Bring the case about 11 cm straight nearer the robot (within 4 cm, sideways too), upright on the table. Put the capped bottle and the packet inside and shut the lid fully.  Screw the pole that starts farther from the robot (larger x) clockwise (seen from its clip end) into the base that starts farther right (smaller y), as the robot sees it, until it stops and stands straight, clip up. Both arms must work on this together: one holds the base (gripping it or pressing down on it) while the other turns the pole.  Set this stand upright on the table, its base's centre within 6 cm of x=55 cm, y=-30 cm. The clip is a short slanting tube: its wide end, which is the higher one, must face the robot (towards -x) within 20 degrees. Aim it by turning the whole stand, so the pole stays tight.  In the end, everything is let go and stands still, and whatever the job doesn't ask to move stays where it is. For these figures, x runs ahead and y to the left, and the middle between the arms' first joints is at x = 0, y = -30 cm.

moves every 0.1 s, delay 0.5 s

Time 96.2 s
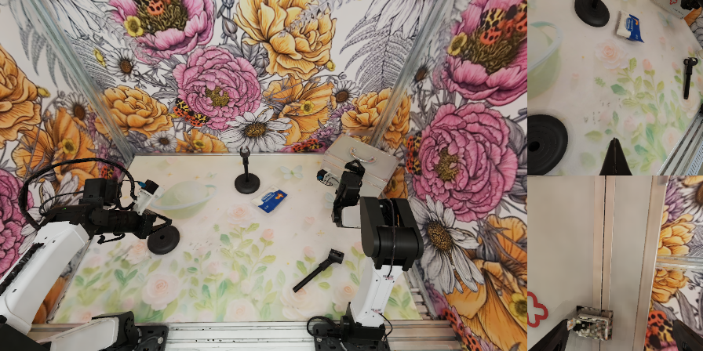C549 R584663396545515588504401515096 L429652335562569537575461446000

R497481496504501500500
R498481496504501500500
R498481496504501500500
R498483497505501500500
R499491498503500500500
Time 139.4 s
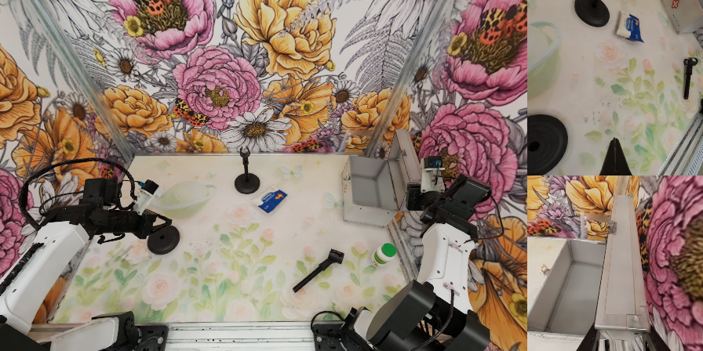C549 R612633354522547586597482485040 L429652335562569537575461447000

R501506500499499517500
R498506501499499515500
R495506501498499512500
R493505501498499510500
R493505501498499509500
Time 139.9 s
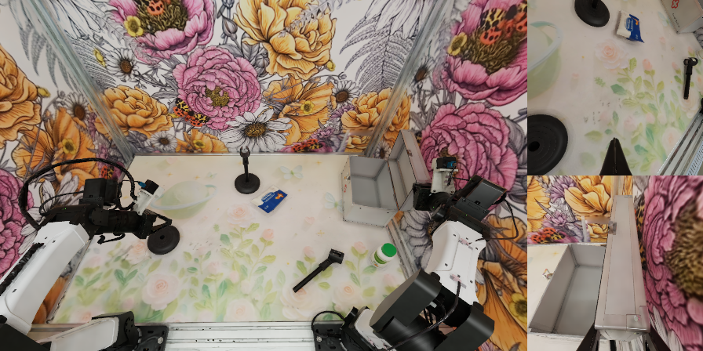C549 R616633354518547587598492484040 L429652335562569537575461447000

R493505501498499509500
R493505501498499509500
R492505501498498508500
R492505501498498507500
R492505500499498505500
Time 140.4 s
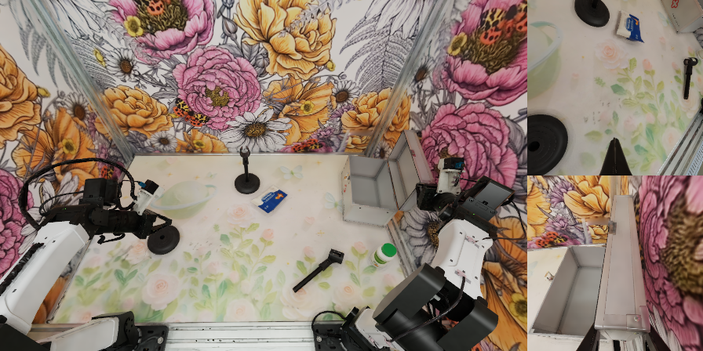C549 R617634354515547587599497484040 L429652335562569537575461447000

R493505500499498505500
R494504499499498504500
R495504499499498503500
R495504499
R495504500
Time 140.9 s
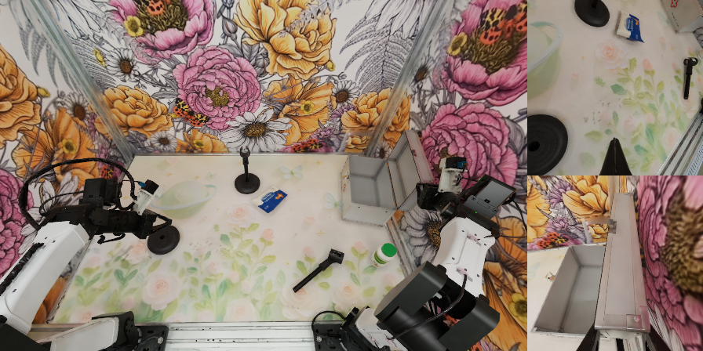C549 R618634354514548586599501483040 L429652335562569537575461447000

R496503500
R496503500
R496503500
R496503500
R496503500
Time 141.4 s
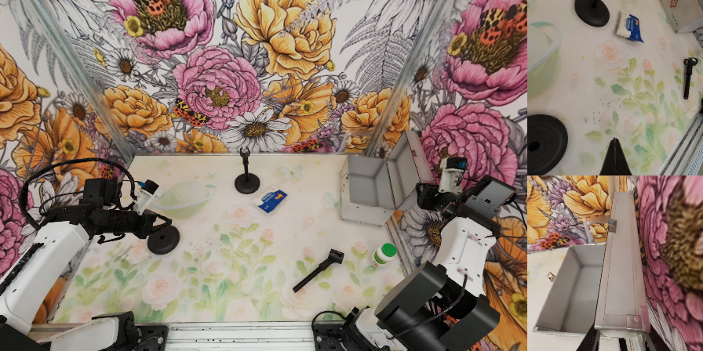C549 R617634354513549586598503483040 L429652335562569537575461447000

R496503500
R496503500
R497503500
R497503500
R498502500
R499502500
R500502500
R500502500
R501502500
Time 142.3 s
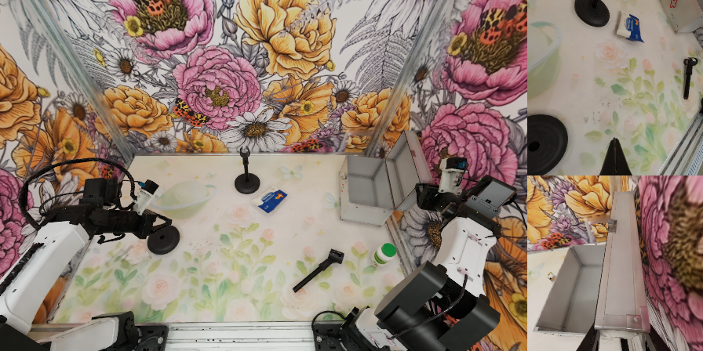C549 R617634354512549586599504484040 L429652335562569537575461447000

R501502500
R501502500
R501503500
R501502500
R501502500
R501502500500501500521
R501502500500501500521
R503500500500502499513
R511492500502504495500
R511490500503504495500
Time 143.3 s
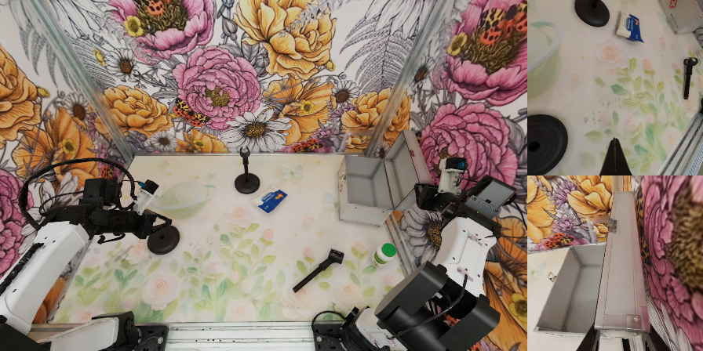C549 R616634354511549587599505485040 L429652335562569537575461447000

R511490500503503495500
R509484489503503495500
R506478477502503495500
R494479472500504497500
R480480472497504498500
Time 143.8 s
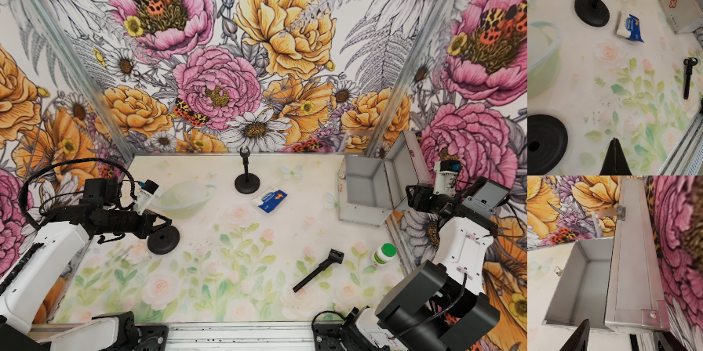C549 R613637354507552585599509487060 L429652335562569537575461447000

R465493484494504501500
R458508493491506503500
R456521500488508506500
R462524501488511506507
R467521502489513504507
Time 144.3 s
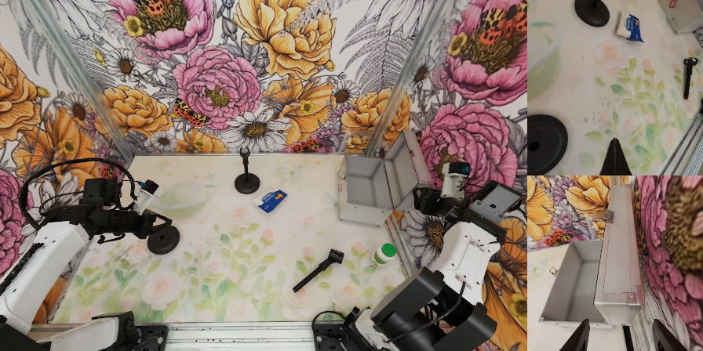C549 R614632347513550586598506482060 L429652335562569537575461447000

R469519502490514503500
R481513499493512502500
R483512500494513502506
R480514502494513502506
R471516505493512502500
